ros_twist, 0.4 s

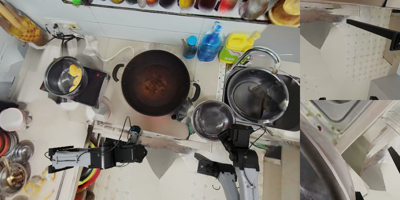R 187 -255 125, 33 3 -94, -68 -68 -26, 9. L 31 128 222, 3 -41 -91, 6 -91 41, 42. Camera 131 29 1042, 17 13 -98, 20 -97 -10

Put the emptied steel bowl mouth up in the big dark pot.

right_twist: {linear: {x: 0.080, y: -0.084, z: 0.029}, angular: {x: 0.04, y: -0.03, z: -0.32}}
right_gripper: {position: 0.000}
left_twist: {linear: {x: 0.001, y: -0.001, z: 0.000}, angular: {x: 0.00, y: 0.00, z: 0.00}}
left_gripper: {position: 0.043}
